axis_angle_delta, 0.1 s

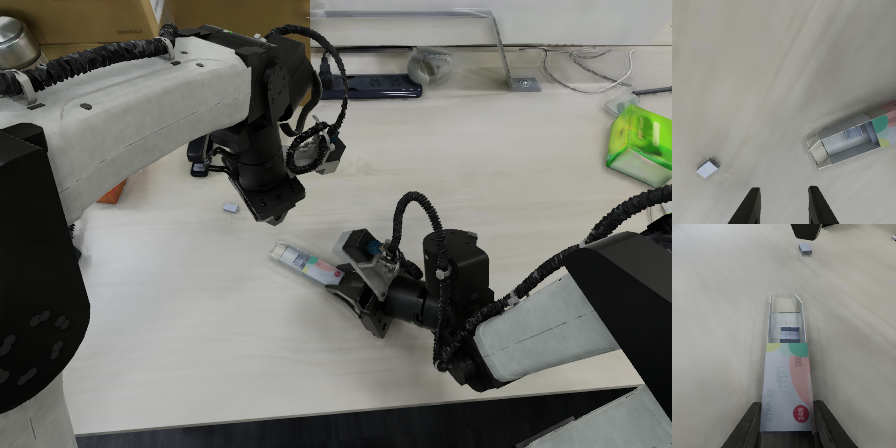R 269 -50 17, 49 74 -46, 83 -56 -1, 31. L 357 41 75, 5 -4 -100, -88 -48 -3, 29. Camera 44 1 543, 52 -9 -85, -9 -99 5

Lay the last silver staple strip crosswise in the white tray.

right position: 0.0 0.0 0.0; gripper: 2.8
left position: 2.0 2.5 0.7; rotation: 0.12 -0.04 -0.99 15.6; gripper: 3.0
